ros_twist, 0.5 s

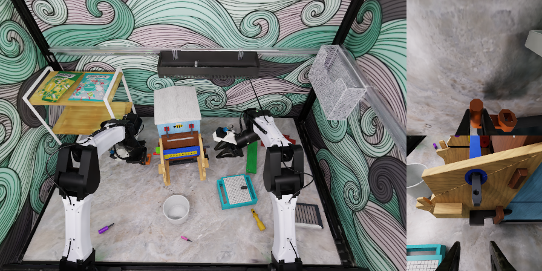R 424 -118 134, -13 81 -57, 99 17 2, 34. L 441 203 38, 5 -17 -98, 100 -2 5, 13. Camera -124 -68 885, 65 1 -76, 1 -100 0

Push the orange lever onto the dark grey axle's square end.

right_twist: {linear: {x: 0.000, y: 0.000, z: 0.000}, angular: {x: 0.00, y: 0.00, z: 0.00}}
right_gripper: {position: 0.035}
left_twist: {linear: {x: 0.002, y: -0.001, z: -0.002}, angular: {x: 0.00, y: -0.01, z: 0.00}}
left_gripper: {position: 0.000}
